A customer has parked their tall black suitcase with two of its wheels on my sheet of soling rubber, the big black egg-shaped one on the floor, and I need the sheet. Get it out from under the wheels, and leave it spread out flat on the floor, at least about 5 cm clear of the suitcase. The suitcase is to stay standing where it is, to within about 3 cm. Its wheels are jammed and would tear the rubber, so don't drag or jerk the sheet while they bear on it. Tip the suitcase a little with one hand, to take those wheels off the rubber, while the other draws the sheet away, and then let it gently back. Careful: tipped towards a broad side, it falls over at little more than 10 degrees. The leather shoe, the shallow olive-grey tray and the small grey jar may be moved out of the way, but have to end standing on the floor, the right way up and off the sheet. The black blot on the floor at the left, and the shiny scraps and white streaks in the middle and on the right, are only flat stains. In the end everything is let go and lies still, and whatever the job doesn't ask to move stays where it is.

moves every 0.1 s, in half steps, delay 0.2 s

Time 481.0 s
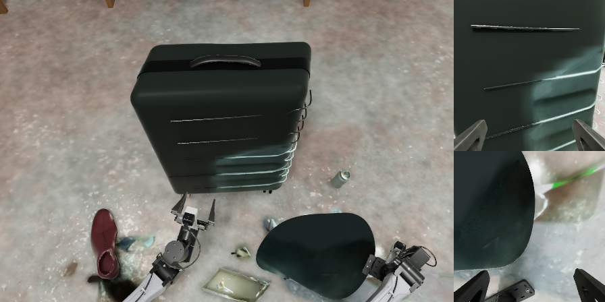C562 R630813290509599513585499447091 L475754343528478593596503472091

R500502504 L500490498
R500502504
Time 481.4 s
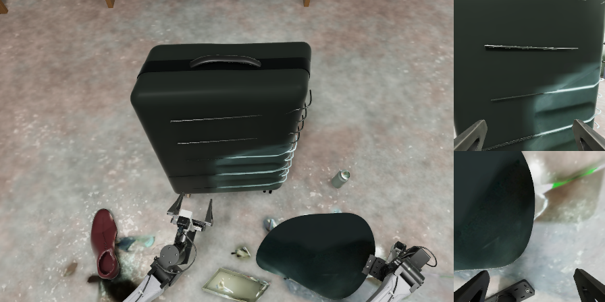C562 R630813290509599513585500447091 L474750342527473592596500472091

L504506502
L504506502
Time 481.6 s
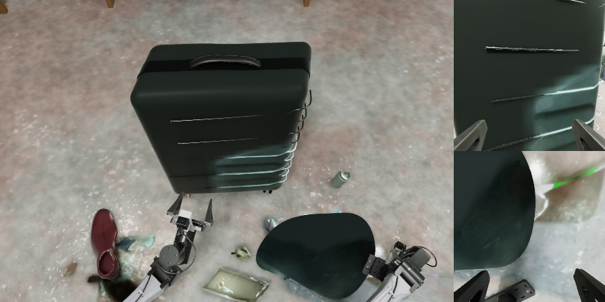C562 R630813290509599514585500447091 L474750342527473592596500472091

L504506502
L502506502
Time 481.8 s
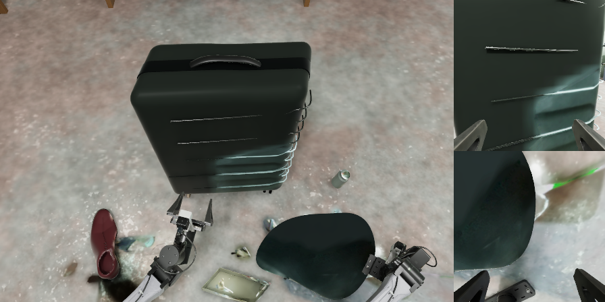C562 R629813290509599514585500447091 L474750342527473592596500472091

L502506504
L502506502
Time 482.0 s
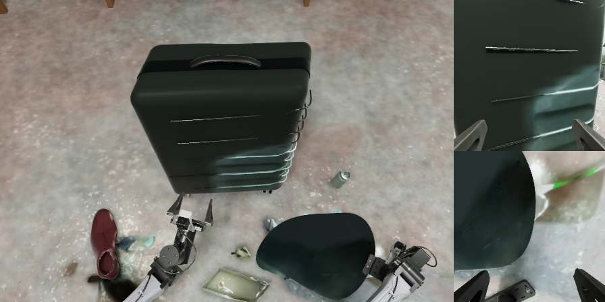C562 R629813290509599514585500447091 L474750342527473592596500472091

L502506502
L502506502
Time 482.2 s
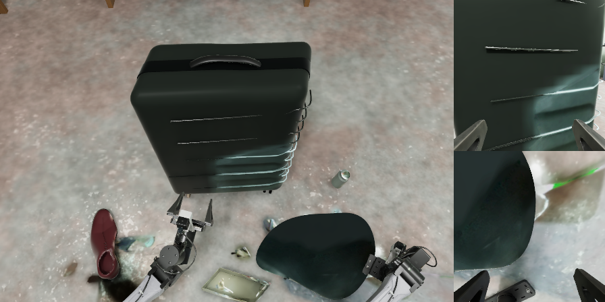C562 R629813290509599514585500447091 L474750342527473592596500472091

L502504502
L502504502
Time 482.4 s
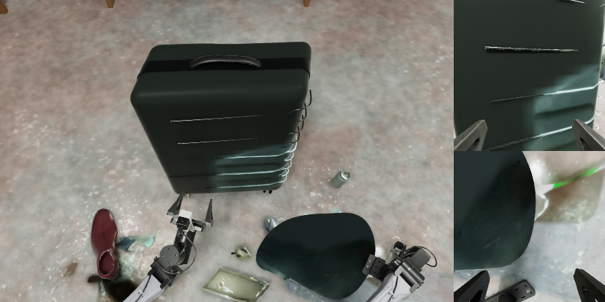C562 R629813290509599514585500447091 L474750342527473592596500472091

L502504502
L502504502
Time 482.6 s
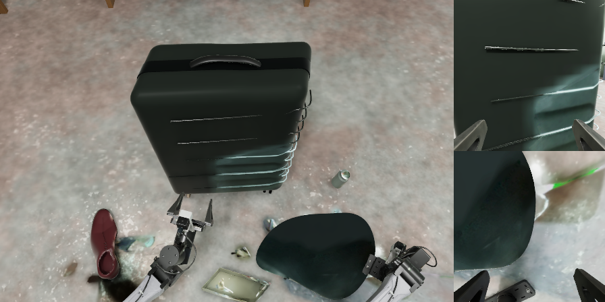C562 R629813290509599514585500447091 L474750342527473592596500472091

L502504502
L502504502
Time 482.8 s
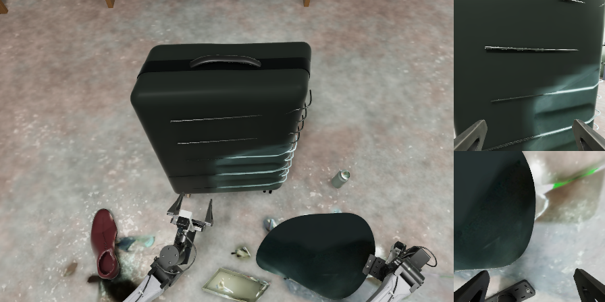C562 R629813290509599514585500447091 L474750342527473592596500472091

L502504502
L500504502
done
